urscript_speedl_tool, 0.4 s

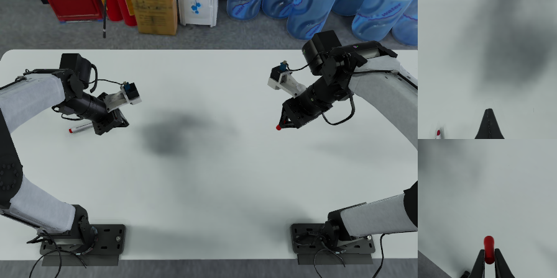R 197 574 341, -31 95 4, 79 24 56, 13. L -235 653 383, 43 89 15, 42 -6 -90, 0. Camera 715, 1 89 46, 100 -1 0

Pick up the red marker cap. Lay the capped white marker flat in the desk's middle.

speedl(in_tool([-0.001, -0.005, 0.000, 0.02, 0.00, -0.01]), a=5) # right
rq_move(255) # right
speedl(in_tool([-0.075, -0.051, -0.062, 0.04, -0.26, 0.04]), a=5) # left
rq_move(196) # left
